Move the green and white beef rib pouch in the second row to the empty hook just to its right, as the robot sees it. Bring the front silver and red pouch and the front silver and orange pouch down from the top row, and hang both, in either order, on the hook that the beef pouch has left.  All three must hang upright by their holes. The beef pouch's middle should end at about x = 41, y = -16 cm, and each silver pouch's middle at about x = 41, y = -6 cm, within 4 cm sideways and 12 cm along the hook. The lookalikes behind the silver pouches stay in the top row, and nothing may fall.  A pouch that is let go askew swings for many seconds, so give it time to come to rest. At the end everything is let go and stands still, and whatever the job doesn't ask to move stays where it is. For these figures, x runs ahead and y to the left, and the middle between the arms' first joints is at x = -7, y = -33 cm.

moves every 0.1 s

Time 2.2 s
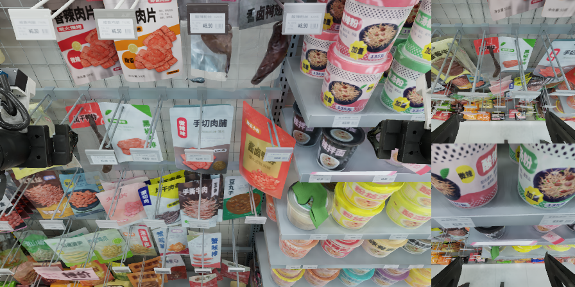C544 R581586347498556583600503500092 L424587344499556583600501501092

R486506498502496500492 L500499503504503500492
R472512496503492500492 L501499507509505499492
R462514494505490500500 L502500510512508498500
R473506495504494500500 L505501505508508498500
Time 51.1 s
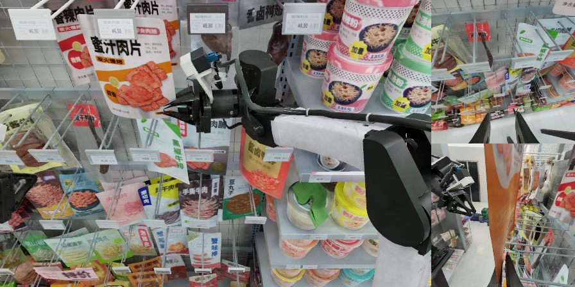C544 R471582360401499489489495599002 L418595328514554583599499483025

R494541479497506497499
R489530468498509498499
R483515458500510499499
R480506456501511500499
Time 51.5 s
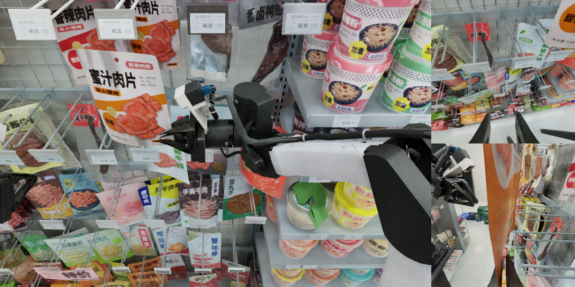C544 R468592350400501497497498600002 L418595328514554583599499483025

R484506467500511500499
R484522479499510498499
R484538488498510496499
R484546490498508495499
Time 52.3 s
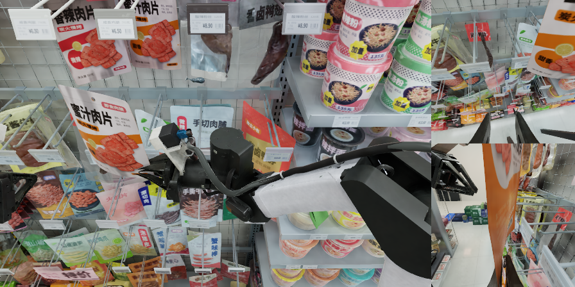C544 R458606341401502511511497599002 L418595328514554583599499483025

R490554495498502493499
R491555496499501494499
R491565495498500493499
R493559492497499492499
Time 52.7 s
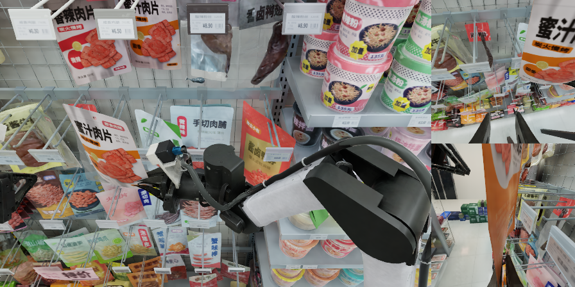C544 R456617342401504514514497599002 L418595328514554583599499483025

R494557491498499492499
R493555492499499494499
R492563492499499494499
R494557491498498493499
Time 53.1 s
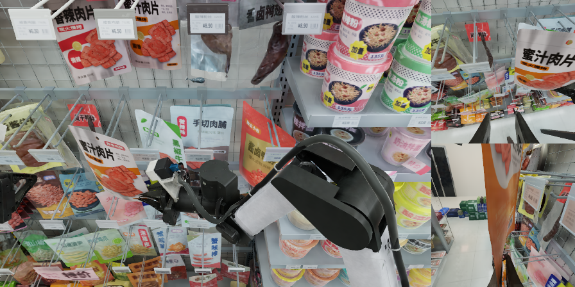C544 R454630342401506515514497599002 L418595328514554583599499483025

R495555491498498493499
R494551492499498495499
R492559492499498495499
R492548492499498495499
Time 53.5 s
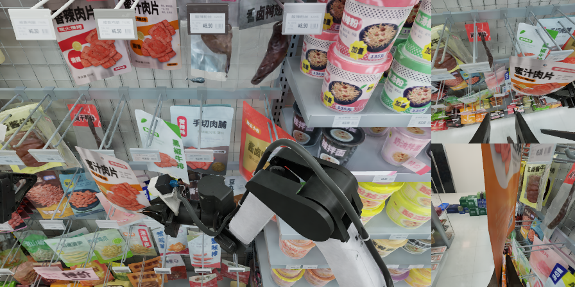C544 R454644343402510514514498599002 L418595328514554583599499483025

R493545494500496496499
R493542497501494499499
R494544497501493499499
R499551498499491497499
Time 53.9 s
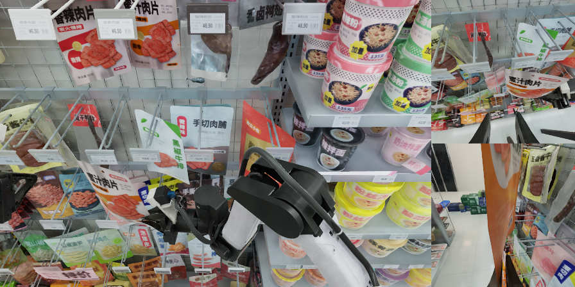C544 R451654343401509512511498599002 L418595328514554583599499483025

R502546503500490498499
R503535504500492499499
R506526507500492499499
R506517507500492500499
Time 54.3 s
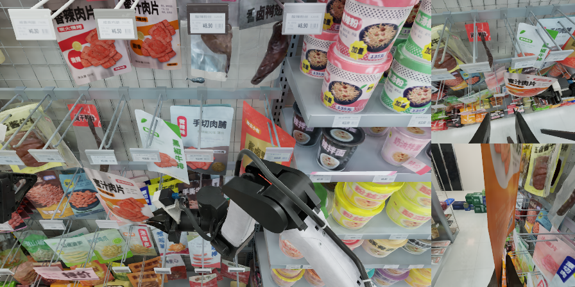C544 R452660348401508507507497600002 L418595328514554583599499483025

R506515510500493500499
R506518504499494499499
R505520500499495498499
R504519499499495498499
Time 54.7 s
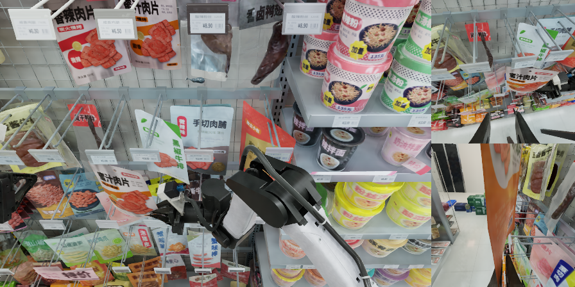C544 R453660352400506504504496600002 L418595328514554583599499483025

R504519501498495498499
R505519503498496498499
R505519503498496498499
R505518503498496498499
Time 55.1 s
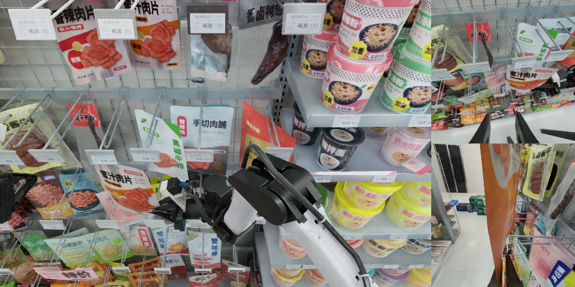C544 R454660355400505502502496600002 L418595328514554583599499483025

R505518502498496498499
R504518499498497498499
R503520495498497497499
R502521493497497497499
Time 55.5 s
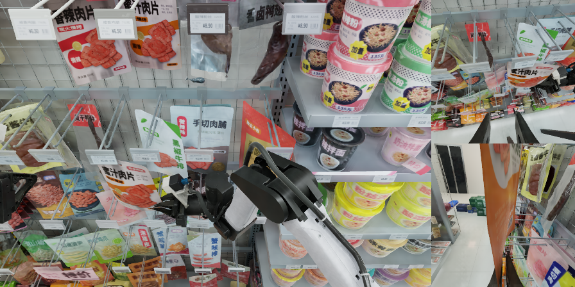C544 R455659357400504501501495600002 L418595328514554583599499483025

R502521493497497497499
R502521493497498497499
R502520493497498497499
R502517494498498497499
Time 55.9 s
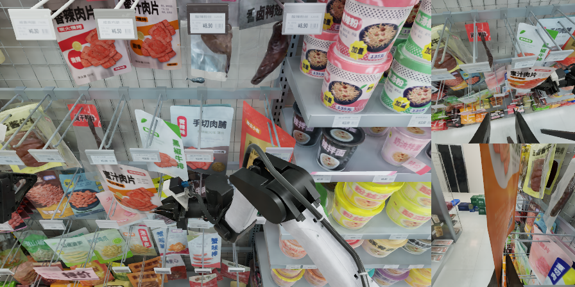C544 R455662356400505500500497600002 L418595328514554583599499483025

R501509496
R500503497
hold
hold
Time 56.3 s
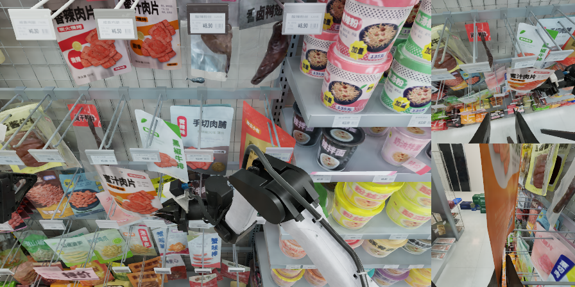C544 R456664355400507499499498600002 L418595328514554583599499483025

hold
hold
R494500506500498500499
R488499512500497500499
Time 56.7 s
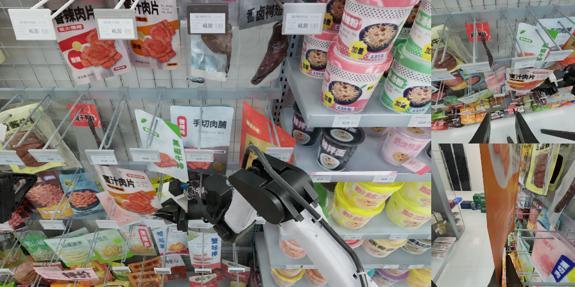C544 R455665356400507498498498600002 L418595328514554583599499483025

R485495516500496501499
R485492517501495501499
R487488513501496501499
R490484509
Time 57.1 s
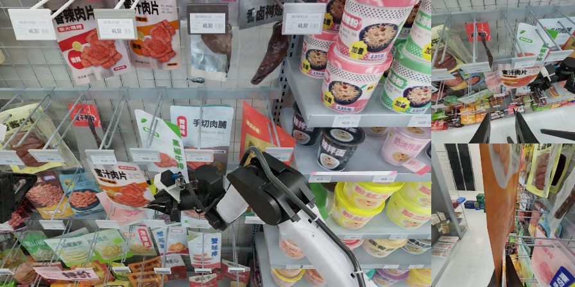C544 R449663361401507493493499600002 L418595328514554583599499483025

R493481505
R495477504
R495470505
R495463505503500503499
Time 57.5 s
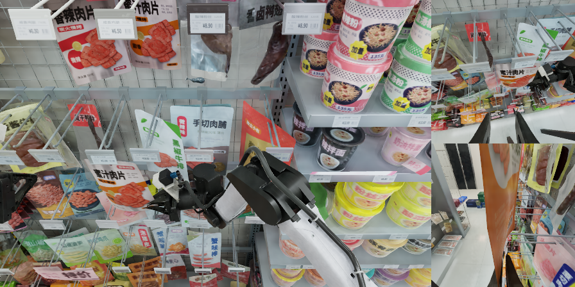C544 R449665361401510493493502600002 L418595328514554583599499483025

R495457507505500504499
R496454508505500505499
R496459507505500505499
R497465506505500505499
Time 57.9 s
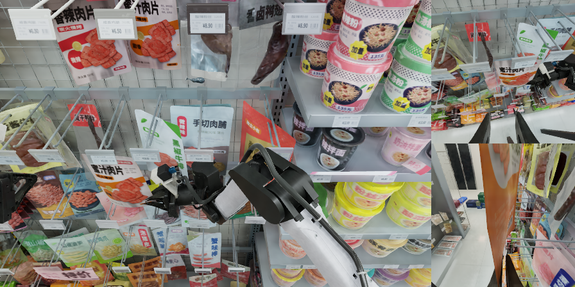C544 R448661362401510492493502600002 L418595328514554583599499483025

R498470506504500504499
R498470506504500504499
R498470506504500504499
R498470506504500504499
R498473506504501504499
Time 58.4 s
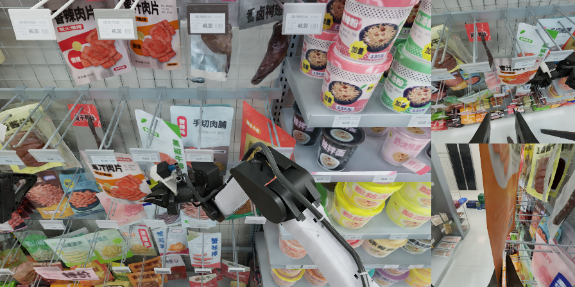C544 R448657362401508492492500600002 L418595328514554583599499483025

R499481505503501503499
R500493502
R500500501
hold
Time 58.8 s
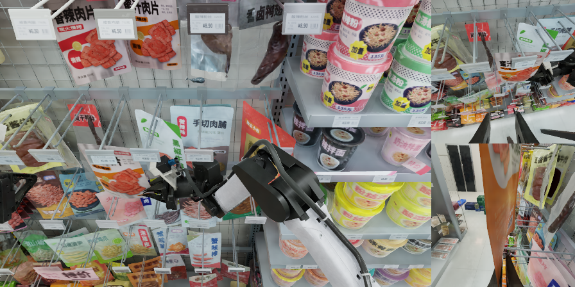C544 R448653363400507493492498600002 L418595328514554583599499483025

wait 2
R500502500
R500502500
R500503500
R500502500
R500502499
R500503499
R500502501
R501502503
R501502504
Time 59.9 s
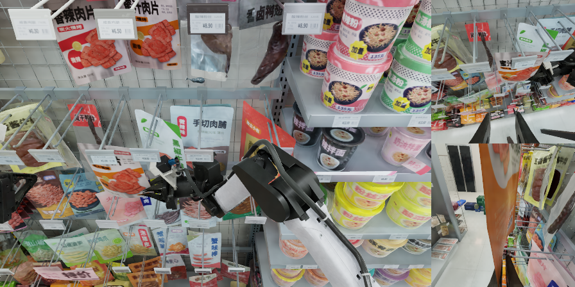C544 R448652363400506493493497600002 L418595328514554583599499483025

R501502506
R501504507
R501506507
R501509506
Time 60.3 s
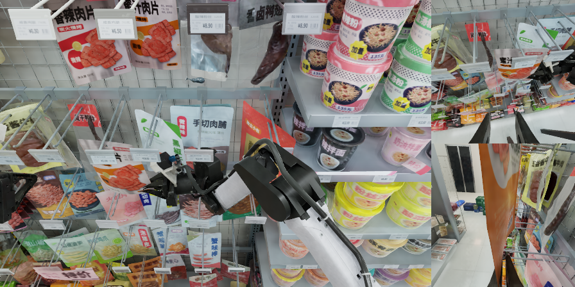C544 R448651365400506493493496600002 L418595328514554583599499483025

R501509507
R501510508
R500511509
R500510509
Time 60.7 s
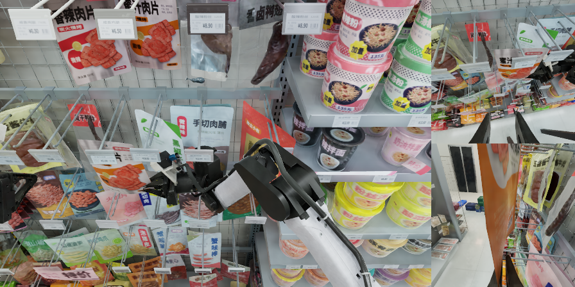C544 R448651365401506491491496600002 L418595328514554583599499483025

R501510508
R502510507
R502510507
R502510507
R502510507
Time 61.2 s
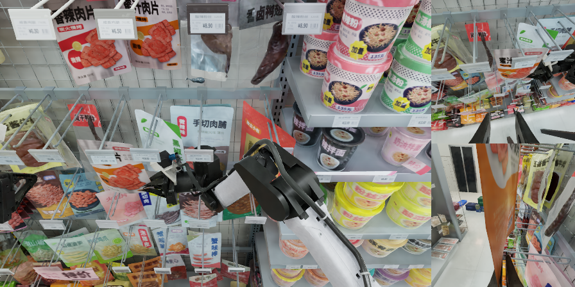C544 R447651366401505491491496599002 L418595328514554583599499483025

R502510506
R502509505498502498499
R501508503
R500505500
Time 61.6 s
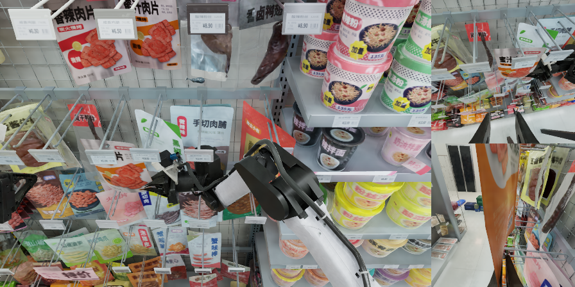C544 R448653368400506492492497600002 L418595328514554583599499483025

R500504499
R500503498
R500503498
R500503498
R500503498
R500503498
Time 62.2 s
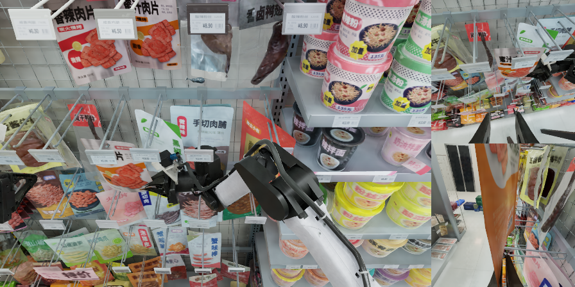C544 R448653368400507493493497600002 L418595328514554583599499483025

R500503498
R500502497
R500502497
R500501497
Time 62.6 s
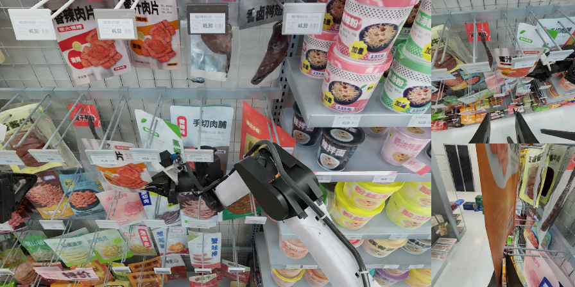C544 R448653368400507494493498600002 L418595328514554583599499483025

R500501497
R500500497
R500501498
R500501498
hold
R500501498
hold
R500501498
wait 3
R499501502
R499500506
R496501509499504502499
R492499512500509505499
R488499515498516506499
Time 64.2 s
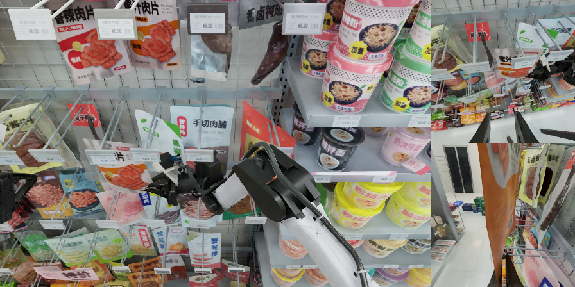C544 R448655369400504496496497600002 L418595328514554583599499483025

R486499517496520507499
R490499517496518505499
R491499516495515504499
R492499516496514503499
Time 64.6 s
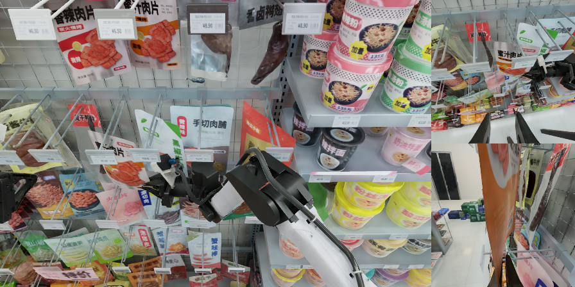C544 R445655372401500510510499599002 L418595328514554583599499483025

R492499515497513504499
R493500515498510503499
R495500515498507502499
R496501515498505501499
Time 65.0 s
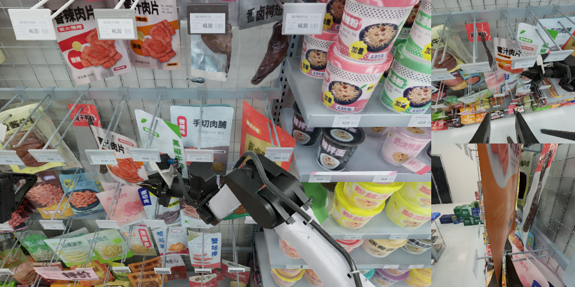C544 R444656374401498517517500599002 L418595328514554583599499483025

R497501512498504501499
R498500510498503501499
R498500508498503500499
R498500507499503500499
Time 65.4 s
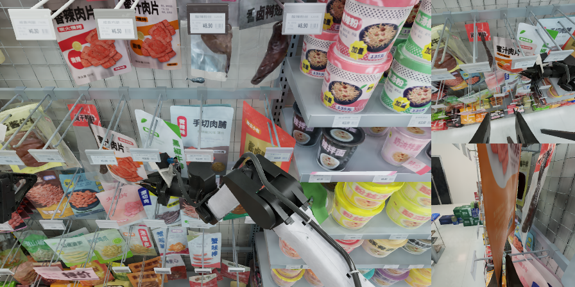C544 R443656375401497517517501599002 L418595328514554583599499483025

R498500506499503500499
R498500507499503500499
R499500506
R500500504
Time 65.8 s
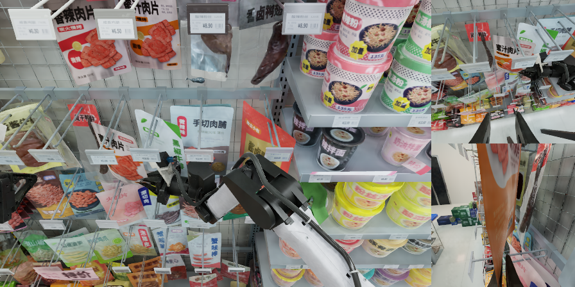C544 R443656377402498519519501598002 L418595328514554583599499483025

R500500502
hold
hold
hold
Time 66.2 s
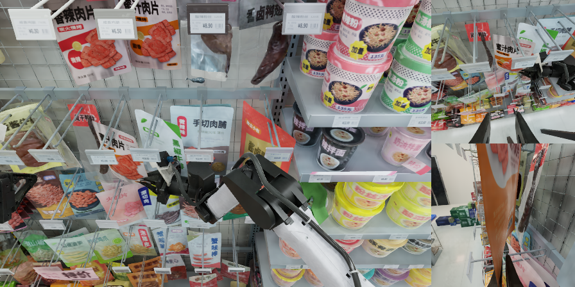C544 R443656377402498520520502598002 L418595328514554583599499483025

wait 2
R500500500500500500514
R500500499500499500508
hold
R499497499
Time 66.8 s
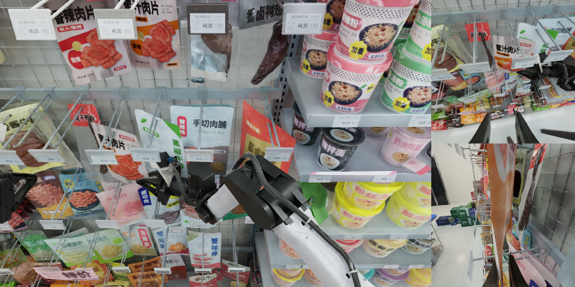C544 R443657377402498520520502598009 L418595328514554583599499483025

R499496499
R499496499
R499497499
R507497499500499499500
R514498499500500496500
R521499498500500494500
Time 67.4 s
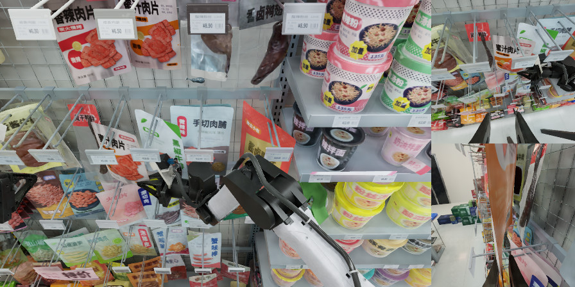C544 R445660376402502520520505598009 L418595328514554583599499483025

R526491500501500494500
R530477501504500495507
R533471499505499494507
R532473486505500494508
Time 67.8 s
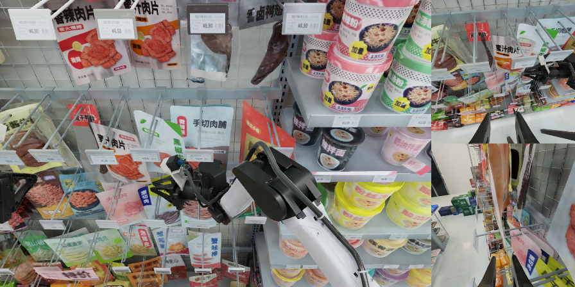C544 R453662375403512520521507597016 L418595328514554583599499483025

R530477475506501495505
R522481474506500497500
R516483471506502498505
R514483466505503498500
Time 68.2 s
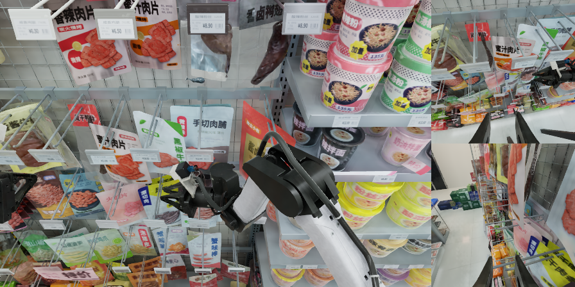C544 R463661366404518521522506597024 L418595328514554583599499483025

R511482464504504497500
R504479461505505497500
R502477460505506498500
R501478459505507498500
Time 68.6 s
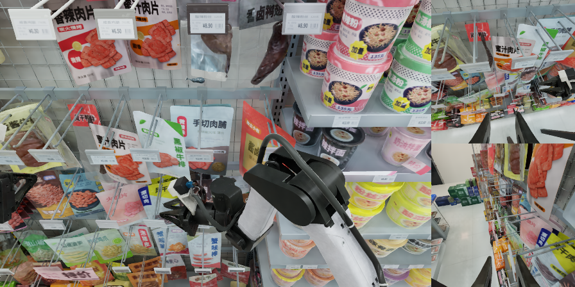C544 R464660354405522523525505597025 L418595328514554583599499483025

R502482474504506499500
R503465481504506501506
R505447483504507503506
R505426481504507505505
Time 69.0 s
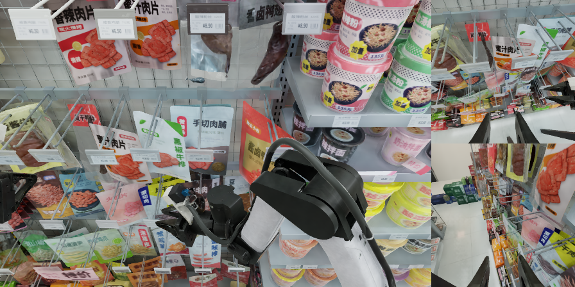C544 R464651344407524528529502596031 L418595328514554583599499483025

R503418482504506507500
R506420490504506508500
R508423496503506508500
R509426498503505508500
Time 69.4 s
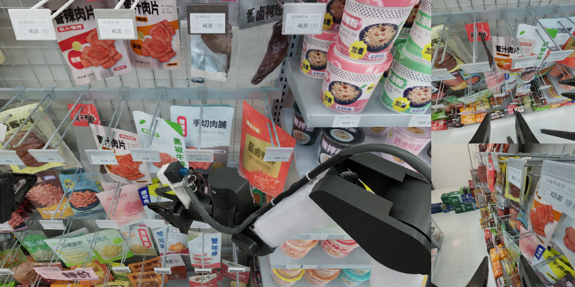C544 R464627341407518533533501594032 L418595328514554583599499483025

R508423498503504509500
R505416503505504511500
R504411506505504512500
R505412511505504511500
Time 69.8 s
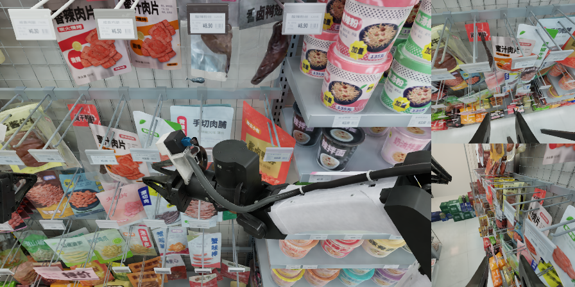C544 R465609342407512535536501593032 L418595328514554583599499483025

R507416514505505511500
R507434525505505509500
R507453536504506507500
R506470540502505504500
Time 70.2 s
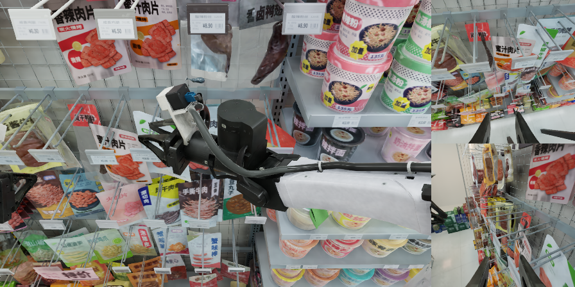C544 R465587349408503540540500592032 L418595328514554583599499483025

R501484540500503501500
R498491540500502500500
R498489541
R500490527
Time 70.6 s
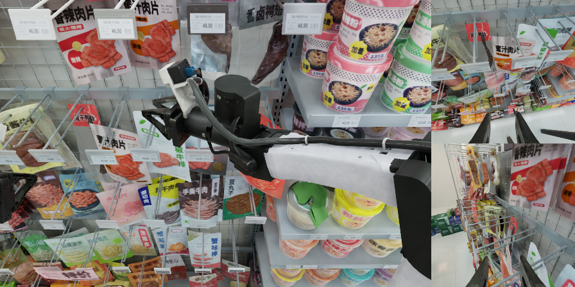C544 R465584365411503545545500590032 L418595328514554583599499483025

R496492527501500501500
R491493530
R492495527
R492498530500501500500
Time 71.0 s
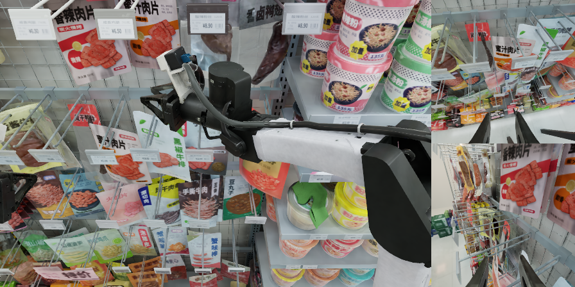C544 R462583374411503545545501589032 L418595328514554583599499483025

R489496532
R492494526
R494497526
R493496525
